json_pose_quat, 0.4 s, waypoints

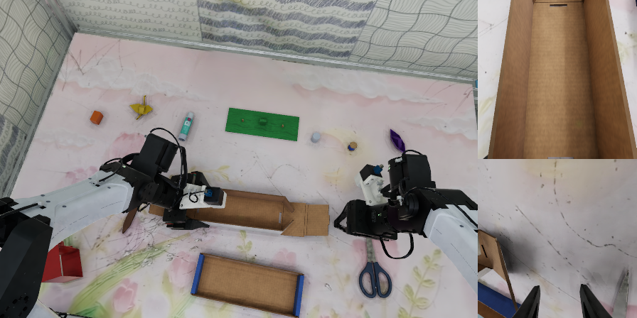R 310 -212 33, 0 37 -93, 3 -93 -36, 41. L 305 105 14, 2 -65 -76, -100 -2 0, 77. Camera 150 12 767, 35 4 -94, 15 -99 1
{"right": {"position": [0.310, -0.212, 0.033], "rotation": [0.186, -0.982, -0.016, -0.004], "gripper": 0.041}, "left": {"position": [0.305, 0.105, 0.014], "rotation": [0.242, 0.670, -0.656, 0.248], "gripper": 0.077}}

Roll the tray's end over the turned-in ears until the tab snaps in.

{"right": {"position": [0.311, -0.211, 0.029], "rotation": [0.191, -0.982, -0.010, 0.001]}, "left": {"position": [0.306, 0.105, 0.014], "rotation": [0.240, 0.674, -0.655, 0.244], "gripper": 0.073}}
